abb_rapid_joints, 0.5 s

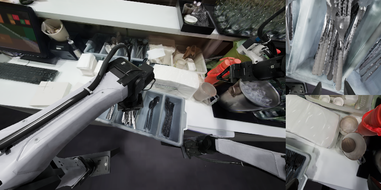R joints -14 77 99 -85 -5 -11, 270 -359 300, 46 -1 -89, -2 -100 1, 92. L joints -47 104 98 -85 -1 -47, 226 73 160, 1 3 -100, 1 -100 -3, 28. Camera 84 60 569, 45 -12 -88, -14 -99 7
T_ROB_R: MoveAbsJ [-13.5,77.0,98.7,-85.3,-4.9,-11.1], vmax, fine, tool0;
T_ROB_R: g_MoveTo 91.8;
T_ROB_L: MoveAbsJ [-47.0,104.2,97.6,-85.0,-1.2,-47.4], vmax, fine, tool0;
T_ROB_L: g_MoveTo 28.1;

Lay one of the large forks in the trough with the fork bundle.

T_ROB_L: MoveAbsJ [-46.1,107.3,98.7,-83.1,0.9,-46.6], vmax, fine, tool0;
T_ROB_L: g_MoveTo 27.3;
